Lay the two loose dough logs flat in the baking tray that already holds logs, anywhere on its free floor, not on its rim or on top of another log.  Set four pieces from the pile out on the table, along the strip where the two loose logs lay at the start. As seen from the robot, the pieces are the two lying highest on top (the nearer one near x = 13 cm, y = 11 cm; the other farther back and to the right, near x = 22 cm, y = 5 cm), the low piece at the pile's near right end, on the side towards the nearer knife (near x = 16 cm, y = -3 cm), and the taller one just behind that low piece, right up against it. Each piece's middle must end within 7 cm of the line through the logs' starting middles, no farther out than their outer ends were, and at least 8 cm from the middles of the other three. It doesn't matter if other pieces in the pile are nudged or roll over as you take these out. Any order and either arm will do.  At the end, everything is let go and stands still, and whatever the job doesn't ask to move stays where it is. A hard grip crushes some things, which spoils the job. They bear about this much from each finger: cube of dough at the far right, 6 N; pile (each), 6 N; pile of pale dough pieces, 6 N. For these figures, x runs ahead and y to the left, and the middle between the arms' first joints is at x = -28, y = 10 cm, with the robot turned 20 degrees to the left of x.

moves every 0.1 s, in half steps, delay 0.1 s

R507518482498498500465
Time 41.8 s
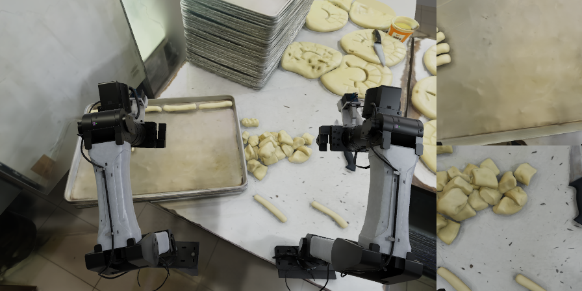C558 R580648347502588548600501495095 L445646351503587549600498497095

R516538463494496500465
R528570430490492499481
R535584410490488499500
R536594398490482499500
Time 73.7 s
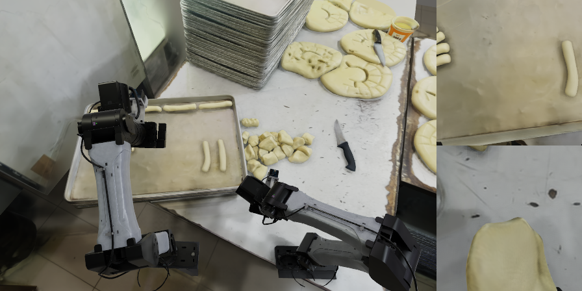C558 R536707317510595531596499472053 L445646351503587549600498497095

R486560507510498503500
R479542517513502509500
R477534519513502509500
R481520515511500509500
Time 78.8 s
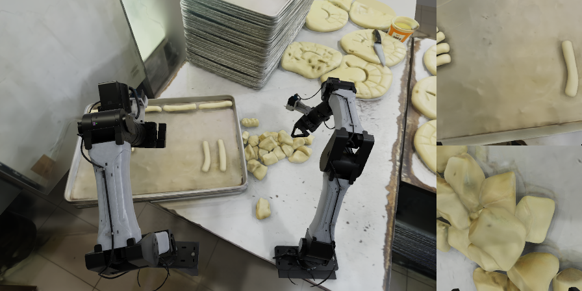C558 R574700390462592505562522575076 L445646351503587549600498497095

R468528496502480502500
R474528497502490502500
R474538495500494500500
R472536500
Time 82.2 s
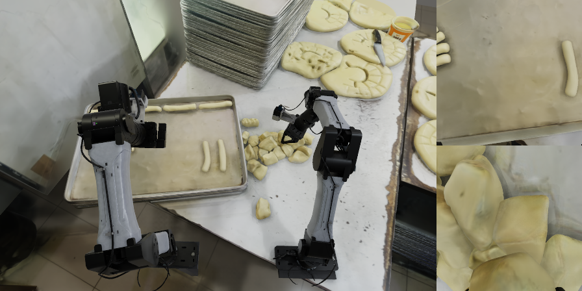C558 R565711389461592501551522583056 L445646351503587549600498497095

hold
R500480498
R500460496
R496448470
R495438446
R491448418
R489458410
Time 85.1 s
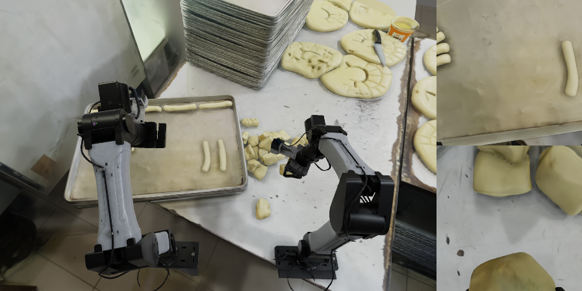C558 R559702345473596506551508586056 L445646351503587549600498497095

R496528388520508461500
R504554426512510471500
R508576460507512482500
R510576495503512488500
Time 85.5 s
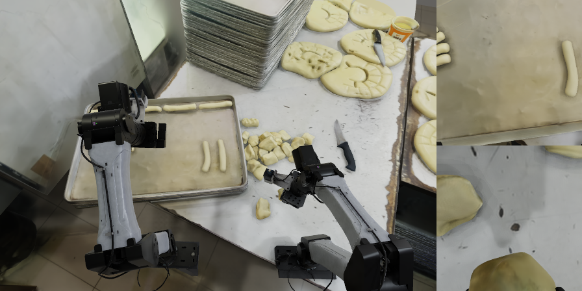C558 R556706325488598514549494587056 L445646351503587549600498497095

R507566512506510492500
R503548524510506493500
R501544524510504495500
R501532520506504496500
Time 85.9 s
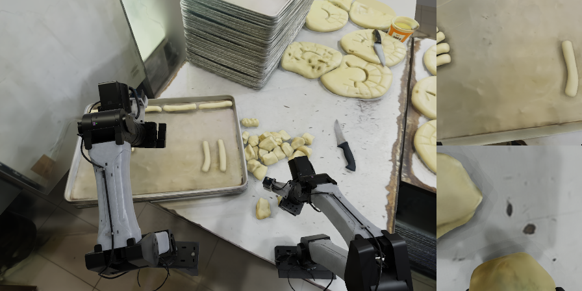C558 R557716323491599514552492585056 L445646351503587549600498497095

R499520518504504496500
R499510516504502496518
R501508512504502496518
R502508508502502496511
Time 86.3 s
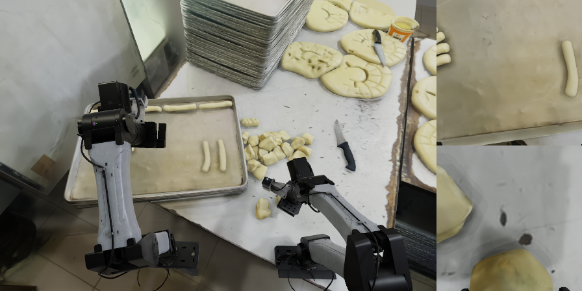C558 R557718324491598516552491585068 L445646351503587549600498497095

R502508506
R502510502
R502508500
R502506500
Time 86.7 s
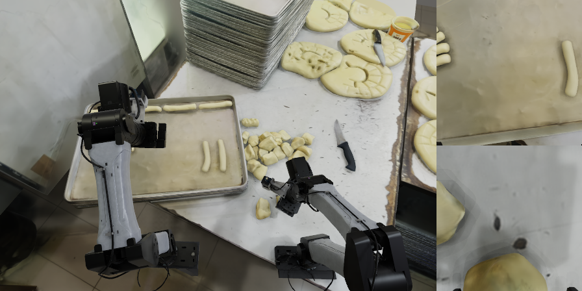C558 R557719325492598517552489585073 L445646351503587549600498497095

R502502498
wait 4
R500474496
R502450494
R519418519502500502479
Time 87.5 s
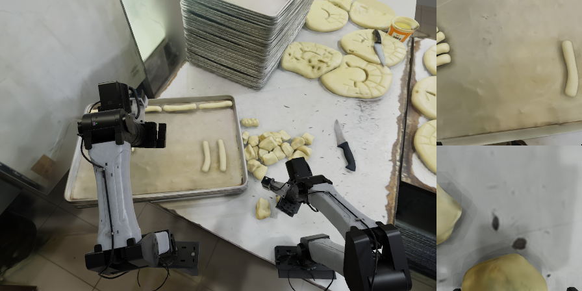C558 R558719325493598517553489584073 L445646351503587549600498497095

R539394546504500504479
R567414580506500508487
R581444596505494510500
R586474603503490512500
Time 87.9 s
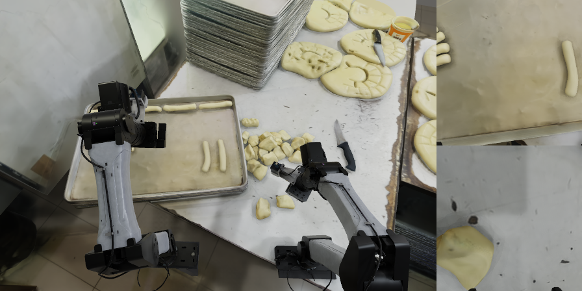C558 R565705334494598521557486581053 L445646351503587549600498497095

R583476616509486512500
R581468626515484513500
R583464632519486513500
R577466620517488513500
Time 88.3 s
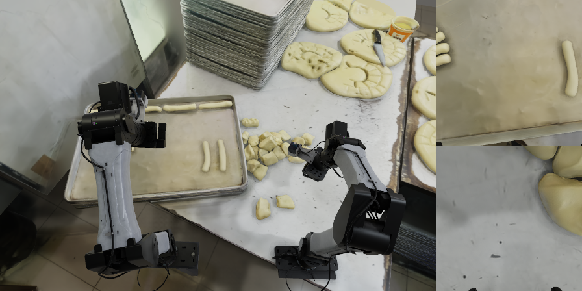C558 R581703352490597522558488580052 L445646351503587549600498497095

R566472604515488513500
R544476574511490511500
R531482552507492510500
R513486525505492510500
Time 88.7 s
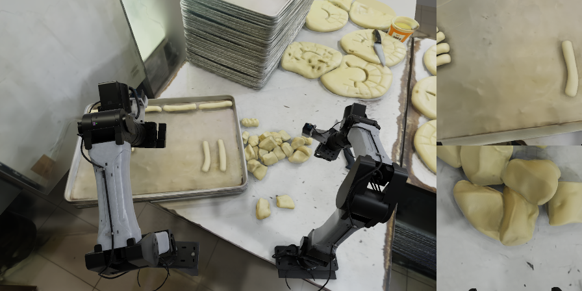C558 R593700369486595528557484581052 L445646351503587549600498497095

R505490512502494508500
R500494504502496506500
R498494504502496506500
R500492506502496506500
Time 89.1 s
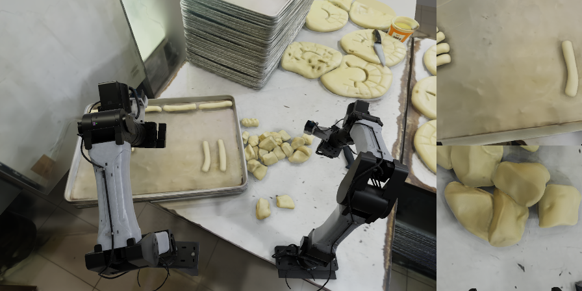C558 R594699370485595529556484582052 L445646351503587549600498497095

R500494506502496506500
R502494506
R500496502
hold
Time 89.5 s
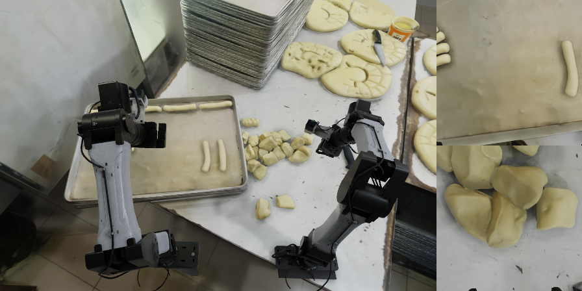C558 R594699371482594529555485582052 L445646351503587549600498497095

hold
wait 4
R492518502500508498500
R484534505500516496500
R478546505498516496500
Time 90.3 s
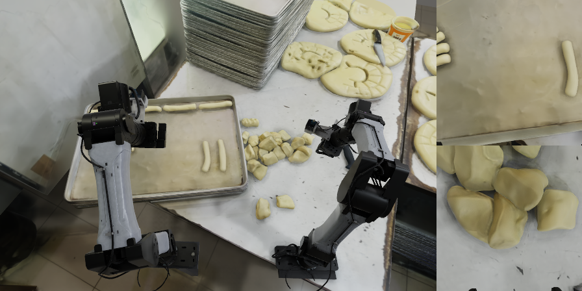C558 R593699371481594529556485582052 L445646351503587549600498497095

R480548505498512494500
R489540513502508494500
R495542514502508494500
R495548512500506494500
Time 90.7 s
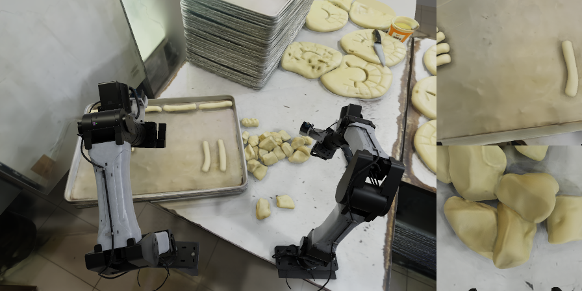C558 R591705372483594530559486579052 L445646351503587549600498497095

R493552512500504496500
R493550510
R495546510
R494534508
